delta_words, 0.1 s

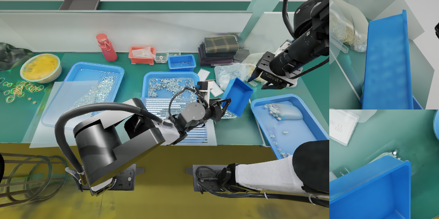R 316 343 256, 4 99 15, 82 5 -57, 45. L 231 418 227, 86 1 51, 34 -76 -55, 29. Camera 559, 0 91 41, 100 0 0

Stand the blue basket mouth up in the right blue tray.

R right 4 down 13 near 3 tipnear 2 ccw 11 tipleft 7 close 1 L left 1 down 4 tipnear 29 tipright 17 close 29
